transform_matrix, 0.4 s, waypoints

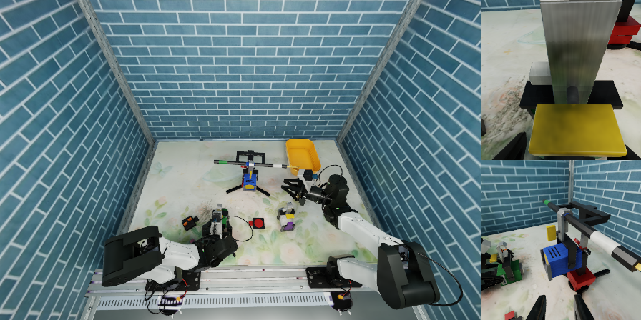R 292 -131 210, 44 89 -11, 90 -45 0, 27. L 207 140 41, 90 -7 -43, -8 -100 0, 73. Camera -127 61 877, 64 -2 -77, -2 -100 1
right matrix: 0.045 0.895 0.444 0.292 0.096 -0.446 0.890 -0.131 0.994 0.002 -0.106 0.210; gripper: 0.027
left matrix: 0.424 -0.076 0.902 0.207 -0.036 -0.997 -0.068 0.140 0.905 -0.004 -0.426 0.041; gripper: 0.073

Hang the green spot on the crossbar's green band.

right matrix: 0.045 0.896 0.442 0.292 0.097 -0.444 0.891 -0.131 0.994 0.003 -0.107 0.210
left matrix: 0.418 -0.081 0.905 0.210 -0.024 -0.997 -0.078 0.137 0.908 0.011 -0.419 0.042; gripper: 0.074
